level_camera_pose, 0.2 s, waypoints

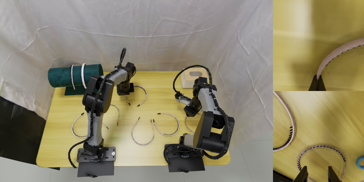R 297 854 361, 0 100 -2, 69 1 72, 33. L -68 912 509, 0 100 2, 99 0 11, 3. Camera 925, 0 86 51, 100 0 0
R574714340500600498569501572033 L483728377500600502599500511003

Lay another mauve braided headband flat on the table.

R580713344501600499544501590034 L482729375499600499599501511000
